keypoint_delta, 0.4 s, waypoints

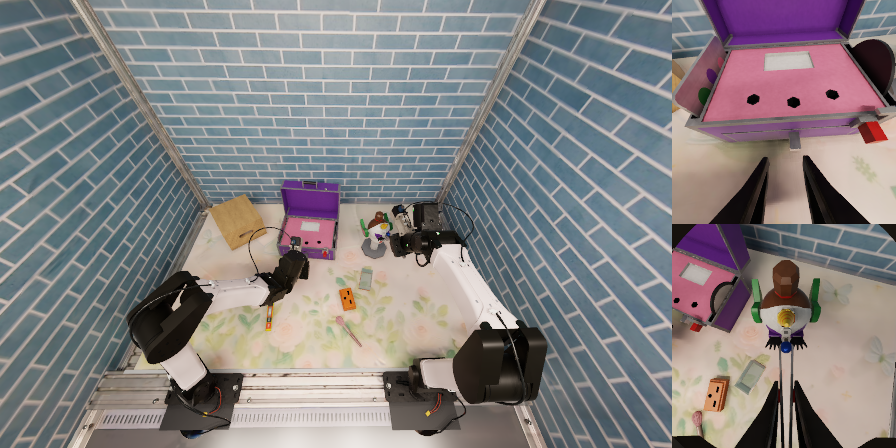R 203 612 431, -20 80 56, 95 0 33, 17. L -127 733 439, 10 57 82, 99 0 -13, 35. Camera 801, 1 77 64, 100 -1 0

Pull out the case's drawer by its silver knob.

R500500500504500501496500499 L515513498499499501490500499
